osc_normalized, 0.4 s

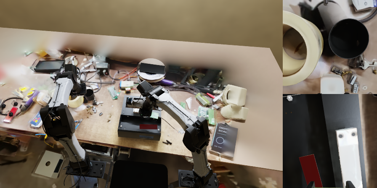R 312 26 134, 3 28 -96, 99 -15 -2, 35. L 400 422 135, 23 8 -97, 28 -96 -1, 24. Camera -97 11 971, 54 3 -84, 9 -100 2

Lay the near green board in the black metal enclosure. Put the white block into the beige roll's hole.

[-0.200, 0.488, -0.045, 0.003, -0.013, 0.199, 0.49, 0.107, 0.343, -0.021, -0.022, 0.139, -0.114, 0.73]
